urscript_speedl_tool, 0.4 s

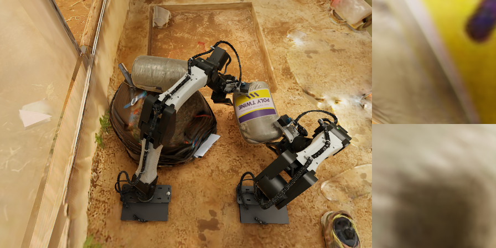R 320 797 366, -51 69 52, 74 4 67, 71. L 173 770 546, 63 78 2, -29 26 -92, 64. Camera 957, -2 88 48, 100 2 0

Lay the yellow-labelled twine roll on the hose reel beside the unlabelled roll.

speedl(in_tool([0.087, -0.043, -0.019, 0.00, 0.00, -0.06]), a=5) # right
rq_move(63) # right
speedl(in_tool([0.021, 0.000, -0.098, 0.01, -0.07, 0.01]), a=5) # left
rq_move(84) # left
